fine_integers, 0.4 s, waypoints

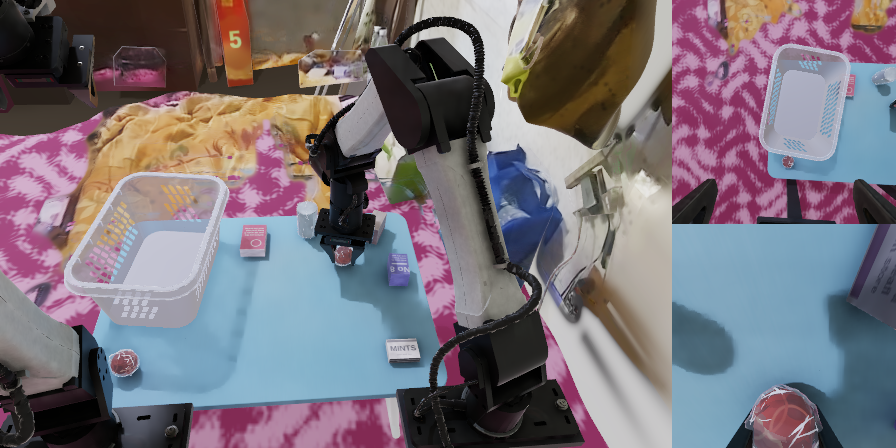R 362 -97 19, -3 -1 -100, -26 -97 2, 32. L 271 273 397, 45 2 -90, 4 -100 0, 94. Camera -249 0 666, 73 -9 -67, -9 -100 4
36175,-9685,1908,30979,-4079,-370,3236,27149,27277,39704,-30445,-630,-7161,9400

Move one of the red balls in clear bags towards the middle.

31414,-6330,7578,31291,-2467,-45,3126,20754,28086,31498,-27171,-6872,-9332,9400
